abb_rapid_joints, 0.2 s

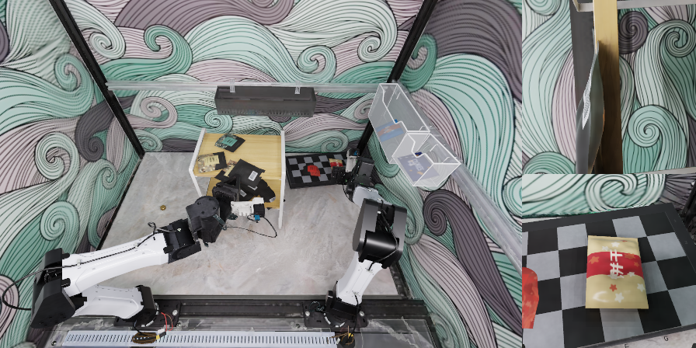R joints -17 106 67 6 -10 -6, 508 -420 138, 85 -6 -52, -7 -100 -1, 85. L joints -60 74 57 11 -39 88, 292 11 332, 94 -33 -8, -7 4 -100, 36. Camera -133 -61 873, 65 0 -76, 0 -100 0
T_ROB_R: MoveAbsJ [-16.5,105.7,67.0,6.5,-10.2,-5.6], vmax, fine, tool0;
T_ROB_R: g_MoveTo 84.7;
T_ROB_L: MoveAbsJ [-60.0,74.4,57.0,11.2,-39.4,87.9], vmax, fine, tool0;
T_ROB_L: g_MoveTo 35.9;

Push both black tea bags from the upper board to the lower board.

T_ROB_R: g_MoveTo 84.5;
T_ROB_L: MoveAbsJ [-59.4,75.2,58.5,11.2,-39.8,88.3], vmax, fine, tool0;
T_ROB_L: g_MoveTo 29.2;
